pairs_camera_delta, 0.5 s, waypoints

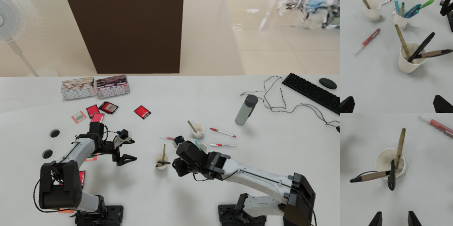R 32 220 855, -47 20 86, 84 -22 50, 32. L -171 173 921, 86 18 48, 23 69 -68, 94. Camera 976, 0 -57 -82

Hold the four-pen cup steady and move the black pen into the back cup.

R: position x=-4 y=+2 z=+2 rotation rx=-0.5 ry=+0.3 rz=+1.0 grip=+1 | L: position x=+58 y=+34 z=+32 rotation rx=+9.6 ry=+23.6 rz=+12.6 grip=+1
